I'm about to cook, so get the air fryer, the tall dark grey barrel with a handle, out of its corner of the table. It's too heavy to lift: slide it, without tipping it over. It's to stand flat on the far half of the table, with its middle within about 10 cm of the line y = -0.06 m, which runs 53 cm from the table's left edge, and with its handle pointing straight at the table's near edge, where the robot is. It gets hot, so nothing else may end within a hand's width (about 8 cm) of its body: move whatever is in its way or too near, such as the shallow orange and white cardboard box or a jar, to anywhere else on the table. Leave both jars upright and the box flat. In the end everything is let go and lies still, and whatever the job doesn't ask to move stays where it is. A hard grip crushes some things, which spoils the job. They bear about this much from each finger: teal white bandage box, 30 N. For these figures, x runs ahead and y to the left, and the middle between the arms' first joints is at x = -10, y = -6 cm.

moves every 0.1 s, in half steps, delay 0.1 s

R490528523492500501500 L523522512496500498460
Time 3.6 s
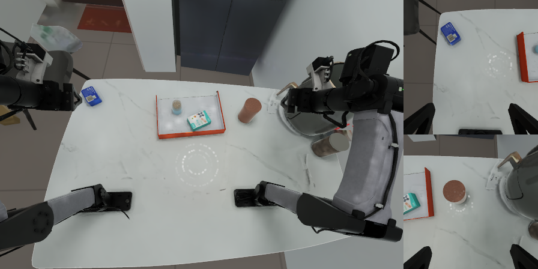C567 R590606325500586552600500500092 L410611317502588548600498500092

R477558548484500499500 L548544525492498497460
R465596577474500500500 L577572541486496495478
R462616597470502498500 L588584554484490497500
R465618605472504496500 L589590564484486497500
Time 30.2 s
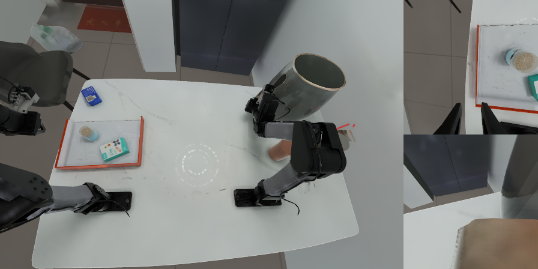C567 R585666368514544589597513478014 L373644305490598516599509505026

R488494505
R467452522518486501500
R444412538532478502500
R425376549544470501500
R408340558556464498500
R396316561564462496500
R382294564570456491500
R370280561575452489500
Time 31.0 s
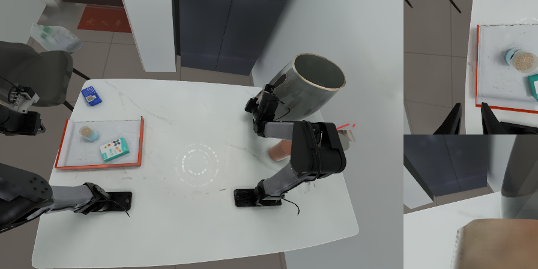C567 R585666369515544588596514477014 L373644305490598516599509505026

R358264558581446487500
R353266552581442487500
R353266546581440487500
R350264540583438488500
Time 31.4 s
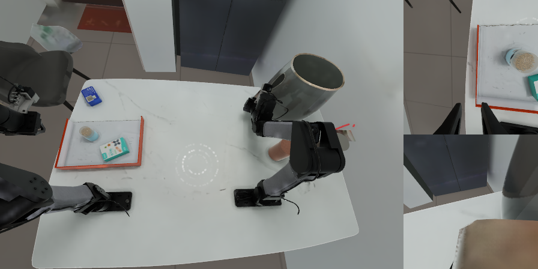C567 R583666369515545588597513477014 L373644305490598516599509505026

R348264536583436488500
R344264531583434488500
R337264525583430488500
R331264519586428490500
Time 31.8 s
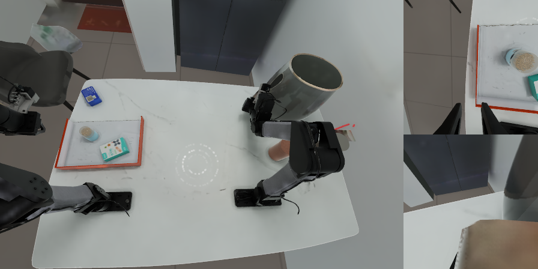C567 R581666369514545588597512478015 L373644305490598516599509505026

R325262516586426490500
R316262512586424492500
R312260511586424492505
R312260511588424494500
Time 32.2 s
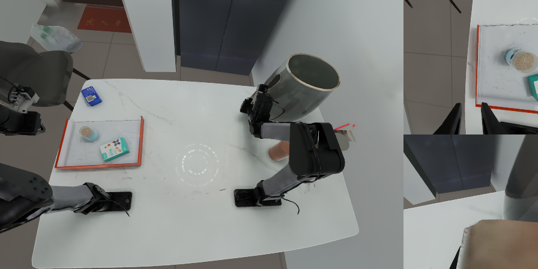C567 R578666367511545589598511482015 L373644305490598516599509505026

R312258509588424496500
R310258509588424500500
R308256507588424504500
R500500500500500500500
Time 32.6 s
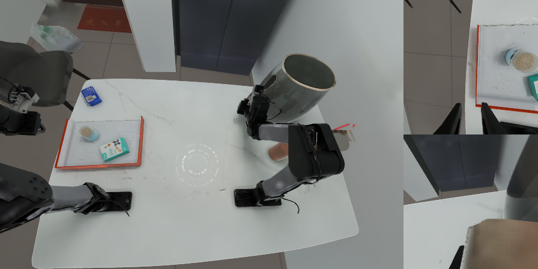C567 R574666366509545589599509486016 L373644305490598516599509505026

R500500500500500500500
R494496502
R490494503
R465452518518488505500
R440410534533478508500
R421372543547472509500
R403336551559464510500
R389312554567462508500
R376286556575456507500
R363270553579452507500
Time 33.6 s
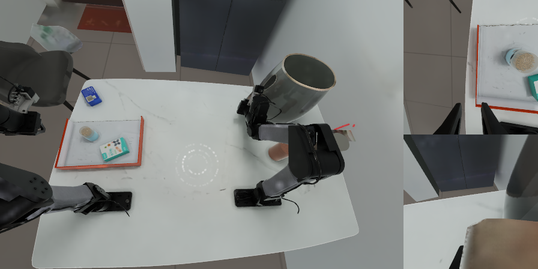C567 R574666366509545589598510486015 L373644305490598516599509505026

R351256550584448504500
R347256544584444504500
R346256540586442504500
R346256538587440506500
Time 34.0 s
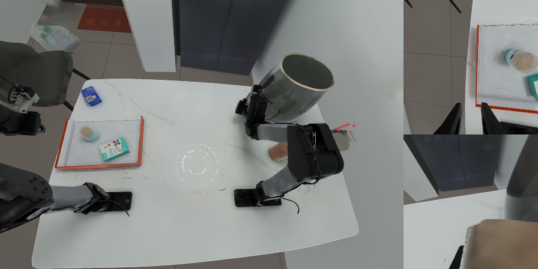C567 R572666366509545589598510485016 L373644305490598516599509505026

R342254533587438506500
R334254529587436506500
R327254526587434506500
R323252522587432508500
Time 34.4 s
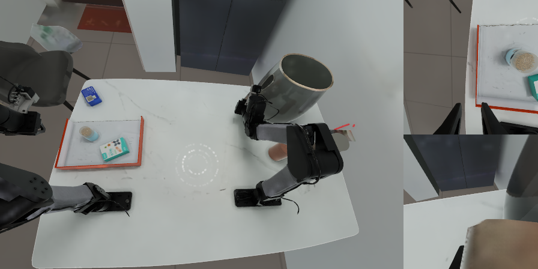C567 R571666366509545589598509485016 L373644305490598516599509505026

R321252518589432508500
R319252516589432510500
R316250512589430510500
R318250512589430512505
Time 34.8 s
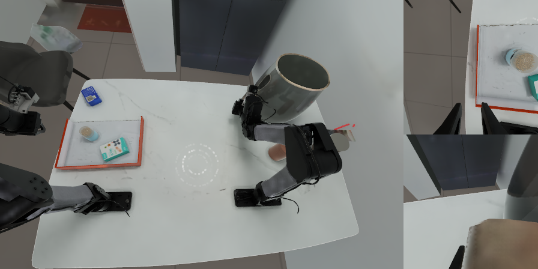C567 R567666365508545589599509487016 L373644305490598516599509505026

R318248510589432514500
R318248508589432516500
R318248508589432518500
R318246506588434520500
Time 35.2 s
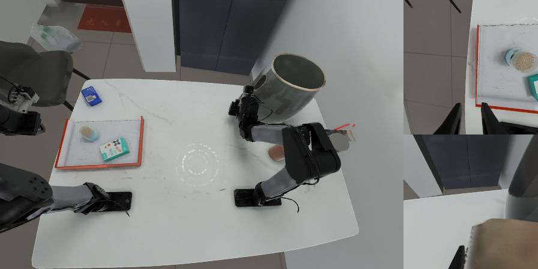C567 R562666365506545589599507490016 L373644305490598516599509505026

R320246506588434522500
R320246506588434522500
R320246506588436524500
R320244506588436526500
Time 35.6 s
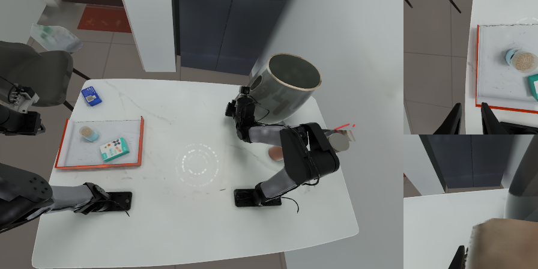C567 R558665364504545589599507492016 L373644305490598516599509505026

R318242504588438528500
R320242504588438528500
R320242506588440530500
R322242506586440532500
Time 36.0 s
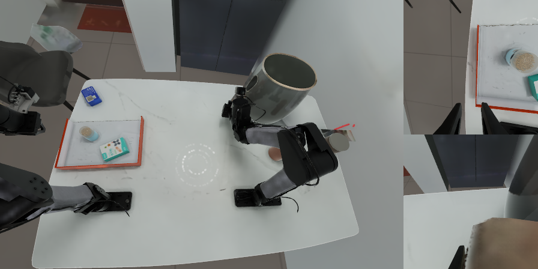C567 R553665362501545589600507495017 L373644305490598516599509505026

R324242508586442532500
R326240510586444534500
R324240510587444536500
R324240510585446536500
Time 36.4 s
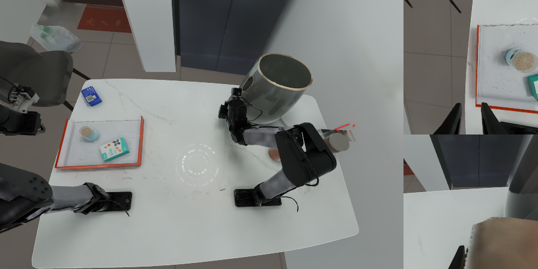C567 R549665361499545589600507497016 L373644305490598516599509505026

R324240512585448538500
R327240514585448538500
R327238516583450541500
R329238518583452543500
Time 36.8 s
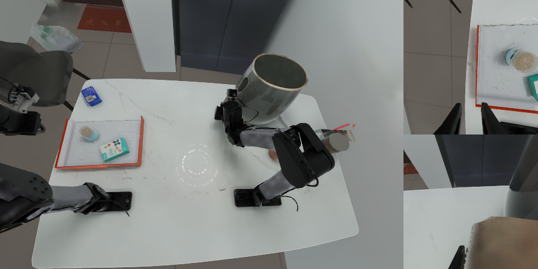C567 R544665359497545589600507499016 L373644305490598516599509505026

R329238518583452543500
R329238520583454545500
R331238521581454547500
R333238523581456547500
